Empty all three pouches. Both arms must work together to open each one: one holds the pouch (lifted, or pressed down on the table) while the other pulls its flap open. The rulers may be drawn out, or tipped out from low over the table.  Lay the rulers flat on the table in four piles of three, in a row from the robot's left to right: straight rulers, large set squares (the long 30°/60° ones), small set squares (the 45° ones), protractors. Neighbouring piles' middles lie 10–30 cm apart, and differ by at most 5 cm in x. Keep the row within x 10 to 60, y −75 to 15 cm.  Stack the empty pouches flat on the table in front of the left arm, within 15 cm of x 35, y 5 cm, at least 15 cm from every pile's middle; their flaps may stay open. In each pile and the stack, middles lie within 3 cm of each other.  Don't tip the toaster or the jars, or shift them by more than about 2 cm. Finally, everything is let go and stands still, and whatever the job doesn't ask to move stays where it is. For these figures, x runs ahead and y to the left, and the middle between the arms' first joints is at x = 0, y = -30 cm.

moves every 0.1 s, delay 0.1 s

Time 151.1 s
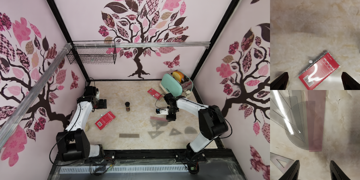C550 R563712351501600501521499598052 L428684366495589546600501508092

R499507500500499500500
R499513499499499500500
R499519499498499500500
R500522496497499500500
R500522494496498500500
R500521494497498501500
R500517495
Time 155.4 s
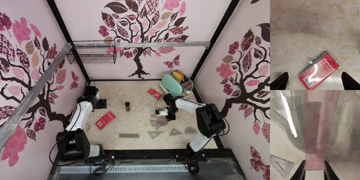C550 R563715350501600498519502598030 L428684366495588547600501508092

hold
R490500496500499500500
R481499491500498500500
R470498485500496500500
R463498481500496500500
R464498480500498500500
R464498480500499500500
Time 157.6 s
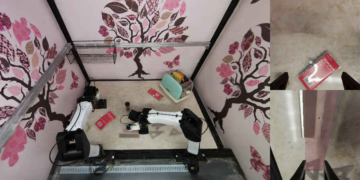C550 R506710323498600501499499600030 L428684366495588547600501508092

R485515489499504497500
R489520492499504497500
R489521494499503497500
R491522496
R491521498
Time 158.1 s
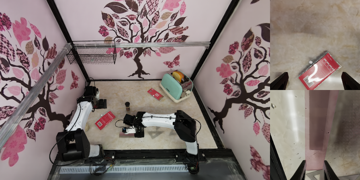C550 R501713319501600500501500600030 L428684366495588547600501508092

R492520501
R494521501
R496520499
R499521499
R500522498
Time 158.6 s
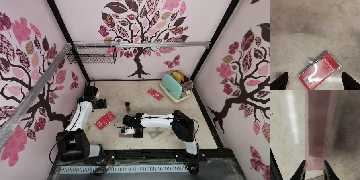C550 R499715319499600501501499600030 L428684366495588547600501508092

R501523498
R501523498
R501521498
R501518498
R501517498499501498514
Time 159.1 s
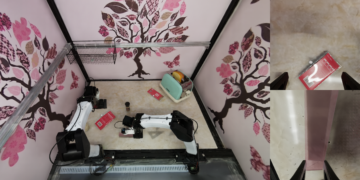C550 R498718319499600501501499600030 L428684366495588547600501508092

R502516497499501498514
R502516497499501498509
R502516497
R502514497
R500508498
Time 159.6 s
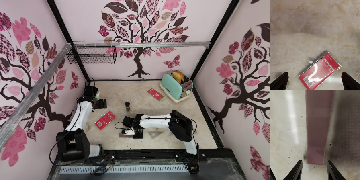C550 R499720319500600500502500600043 L428684366495588547600501508092

R499502499
hold
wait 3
R500491500
R500482500
R507471504500496500495
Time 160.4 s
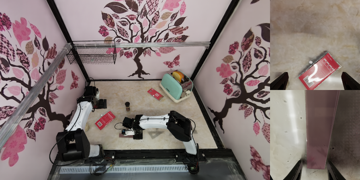C550 R499722319501600500502500600043 L428684366495588547600501508092

R513460508500493501495
R524464515501487502492
R533470521501482503492
R533482520501482502492
R537491519501480500493
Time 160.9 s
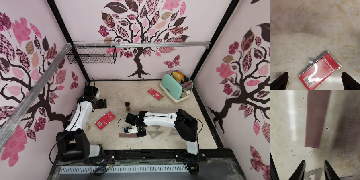C550 R506714322500600500492500600031 L428684366495588547600501508092

R536494519501478500495
R534493519502479501500
R533490524503479503500
R533490525503478503500
R535491525503478503500
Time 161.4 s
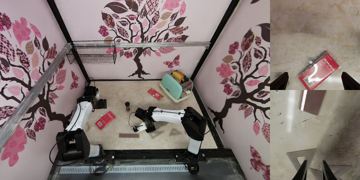C550 R520714328503600499472502596025 L428684366495588547600501508092

R536493524503478502500
R533493521503479502500
R528493518503481502500
R522493516503483502500
R518493513503486502500
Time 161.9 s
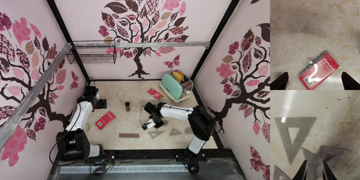C550 R533714335502600500455501589025 L428684366495588547600501508092

R515493511502488502500
R513493509502491501500
R512493508502492501500
R511493507502493501500
R512493506502494501500
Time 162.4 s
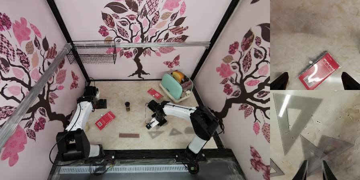C550 R539714339501600500444500583025 L428684366495588547600501508092

R511493507502495501500
R511493506502495501500
R508493505502496501500
R506494503502497501500
R504493502
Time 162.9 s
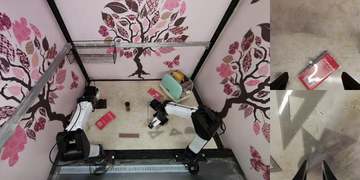C550 R541714340500600500440500580025 L428684366495588547600501508092

R504494502
R503493502
R503493502
R503494501
R503497500
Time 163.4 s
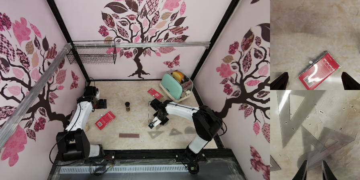C550 R541713341499600502439498579025 L428684366495588547600501508092

R503499499
R502501498
R501501498
R501501498
R501500498
hold
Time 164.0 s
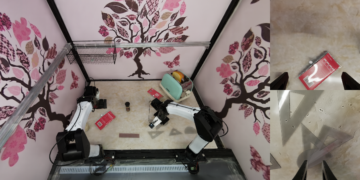C550 R542712341499600503439497579025 L428684366495588547600501508092

hold
hold
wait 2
R499508501
R499515503
R499522503
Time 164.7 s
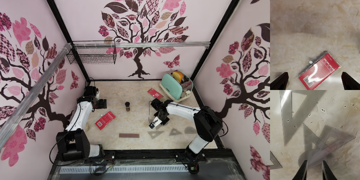C550 R543713340500600502439498579025 L428684366495588547600501508092

R498526504
R497522505
R496516507
R495512508
R496512506
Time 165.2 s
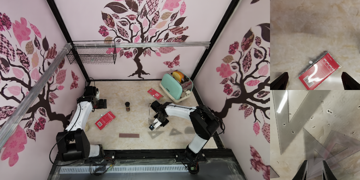C550 R543719340500600501439499579025 L428684366495588547600501508092

R498511504
R498509503
R498506504
R498506504
R493506504
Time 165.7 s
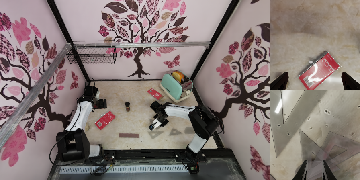C550 R543720340500600502439498579025 L428684366495588547600501508092

R488506504
R484504505
R481502506
R479502505
R479502504
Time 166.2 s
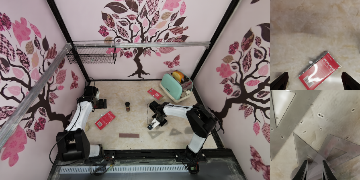C550 R541721341500600502439499579025 L428684366495588547600501508092

R484502503
R489502502
R495483502499502501540
R498464502499502501540
R499466502500501501535
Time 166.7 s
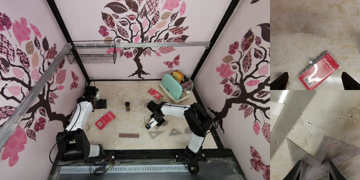C550 R537721342500600502439498579044 L428684366495588547600501508092

R500475499500501501515
R502486495499500500508
R501492496
R499492499
R498492501
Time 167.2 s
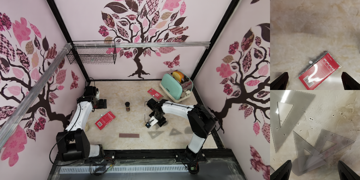C550 R537714342501600501439500580079 L428684366495588547600501508092

R498493502
R498494501
R498496501
R498498500
hold
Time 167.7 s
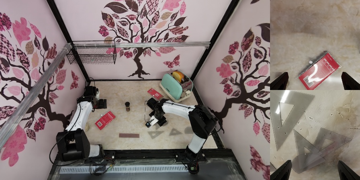C550 R536712343501600502439499580079 L428684366495588547600501508092

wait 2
R508507498500501500495
R516513496500501500495
R517520494500500500492
R514524496500500500492
R506522501501499501492
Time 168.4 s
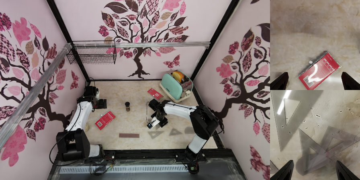C550 R540715341501600501441500581070 L428684366495588547600501508092

R501518503501499501492
R501517503501499501492
R502517501500498500492
R504517498499498499492
R504515498498499499492
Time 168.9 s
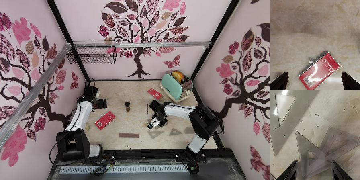C550 R540718342498600504441496581055 L428684366495588547600501508092

R504514498498499498492
R504513497498499498492
R505513502498499498492
R506513507498499498492
R506511511498499498492
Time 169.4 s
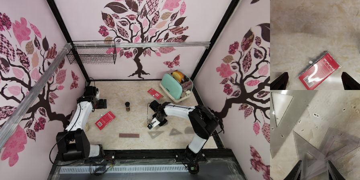C550 R540719342498600503441496581040 L428684366495588547600501508092

R504507515499499499492
R500503518500498500492
R501503518500498499492
R502504511500498499495
R502504505
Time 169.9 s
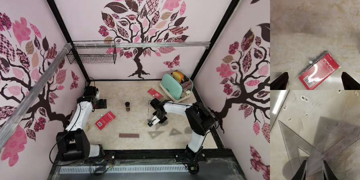C550 R541721348499600503441497581026 L428684366495588547600501508092

R501485499499498499540
R500466496499499499540
R500467497499499499535
R501475497500499499515
R503490494498499498507
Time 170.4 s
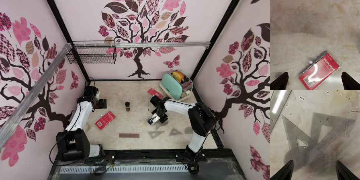C550 R541714349498600504441496581075 L428684366495588547600501508092

R505499493497500497500
R503500496
R502499498
hold
hold
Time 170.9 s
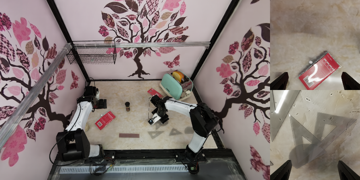C550 R542712347500600502441498581079 L428684366495588547600501508092

hold
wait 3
R500505496502499501500
R499509491503499502500
R499517487504498503500
R498520486505499504500
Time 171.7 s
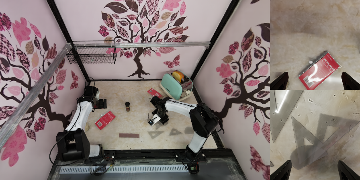C550 R542714345500600501440499580079 L428684366495588547600501508092

R496518494505499504500
R495516501505500504500
R494512505505500504500
R496512504504501503500
R498512501
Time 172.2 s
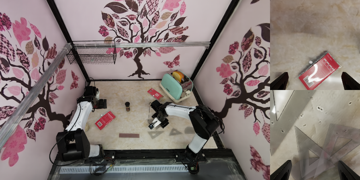C550 R542719343498600504439495579079 L428684366495588547600501508092

R499513500
R500512499
R501510498
R501509498
R502508497
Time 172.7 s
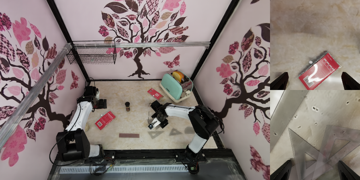C550 R541721344496600507440492580079 L428684366495588547600501508092

R502508497499500499495
R502508496499500499495
R502507497499500499492
R501505498499500500492
R502504498499499500492
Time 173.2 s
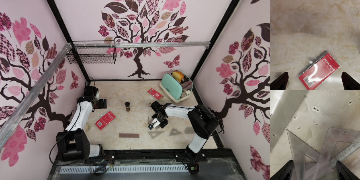C550 R541722344496600507440492580070 L428684366495588547600501508092

R502504497499499500492
R502504497499499500492
R502504497499500499492
R502504496498500499492
R503504496498500499492
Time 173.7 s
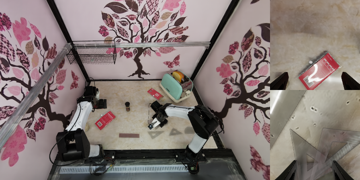C550 R541722344496600508440491580058 L428684366495588547600501508092

R503505496498499499492
R503505496498499499492
R503505496498499499492
R503505496498499499492
R503505496498499499492
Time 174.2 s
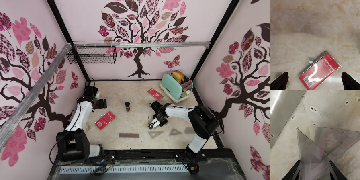C550 R541721344495600508440491580045 L428684366495588547600501508092

R503505496498500499492
R503505496498500499492
R503505496498499499492
R503506496498499499492
R503505496498499499492
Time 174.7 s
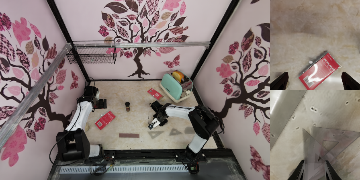C550 R541721344495600508440491580033 L428684366495588547600501508092

R503506496498500499492
R503506496498500499492
R503506496498499498492
R503506496498499498492
R503506496498499499492
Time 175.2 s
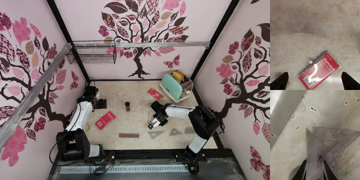C550 R541721344495600508440490580026 L428684366495588547600501508092

R503506496497499499492
R503507496497499498492
R503506496498500499492
R502506497498500499492
R502506497498499499492
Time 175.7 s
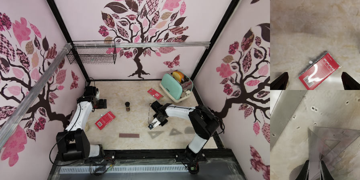C550 R541721344495600508440491580018 L428684366495588547600501508092

R502507497498499499493
R502507497498499499493
R502507497498500499495
R501507498498500499494
R501507498498499499495
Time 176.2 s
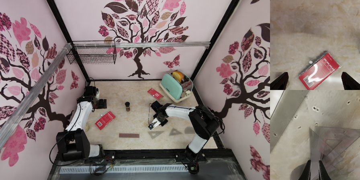C550 R541721343496600508440491580013 L428684366495588547600501508092

R501507498498499499495
R501507498498499499495
R500507499498499500495
R500507499499500500495
R500507499
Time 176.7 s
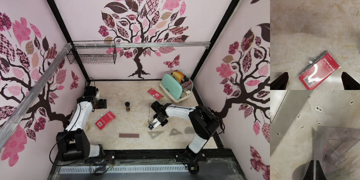C550 R542721343497600507440493580002 L428684366495588547600501508092

R500507500
R500507500
R500499500
R500490499
R499482500
R499474501
R498474502
